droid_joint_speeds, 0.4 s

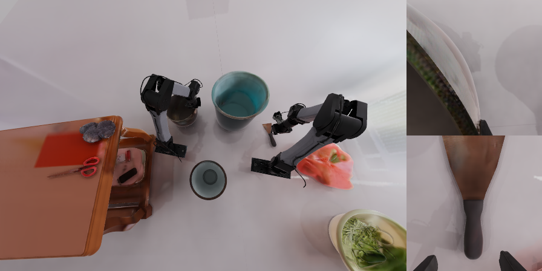R joints -15 116 48 -22 0 -35, 269 -380 97, -1 1 -100, 32 -95 -1, 56. L joints -14 118 62 -22 -1 -28, 370 229 133, 20 -2 -98, 23 -97 7, 7. Camera -81 0 916, 27 15 -95, 20 -98 -10

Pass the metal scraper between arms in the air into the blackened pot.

[-0.01, 0.17, 0.02, 0.22, 0.00, 0.02, 0.39, 0.00, 0.00, 0.01, -0.01, 0.00, 0.00, 0.57]
